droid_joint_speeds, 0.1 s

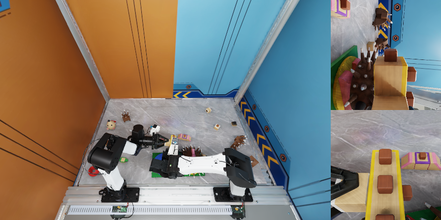R joints 78 106 73 -46 58 84, 214 21 135, 85 -8 -52, -15 -98 -9, 31. L joints -18 100 29 50 70 -72, 261 52 129, 2 -99 -12, 2 -12 99, 31. Camera -124 56 884, 65 0 -76, 0 -100 -1

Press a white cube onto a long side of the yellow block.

[0.00, -0.01, 0.00, -0.01, 0.00, 0.00, 1.00, 0.00, 0.00, -0.01, 0.04, -0.01, -0.03, 1.00]
